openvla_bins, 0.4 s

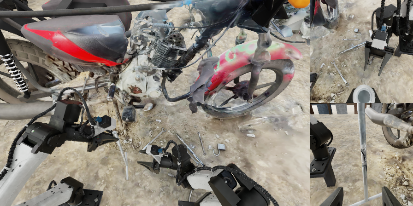R -61 243 727, -97 -9 21, 21 -75 62, 47. L -148 128 604, 82 23 53, 15 80 -58, 15. Camera 1040, 3 -65 -76

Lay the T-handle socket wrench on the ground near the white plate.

128 128 128 128 128 128 129 135 130 125 128 133 132 0
